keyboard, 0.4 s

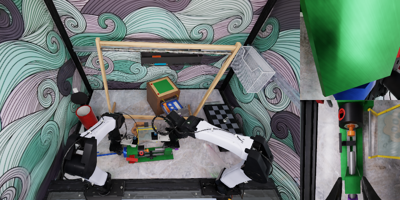R 73 739 313, -46 89 -3, -8 0 100, 28. L -174 807 292, 9 94 -33, 9 -33 -94, 8. Camera 888, 0 76 65, 100 0 0

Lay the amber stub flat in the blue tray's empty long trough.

R> x1 L> a13 s2 x8
